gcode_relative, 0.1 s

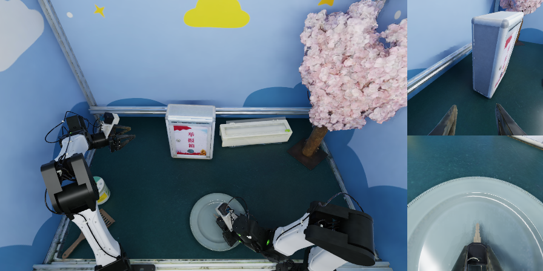R 180 -26 23, 58 57 -58, 70 -71 -1, 20. L 469 337 206, 50 -84 -22, -86 -52 -1, 46. Camera -125 56 895, 64 -2 -76, -1 -100 1

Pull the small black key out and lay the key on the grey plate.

T1 G91 G1 X0.9 Y-0.3 Z0.1 A0.2 B0.0 C0.0 S45.2
T2 G91 G1 X0.0 Y0.0 Z0.0 A0.0 B0.0 C0.0 S46.5
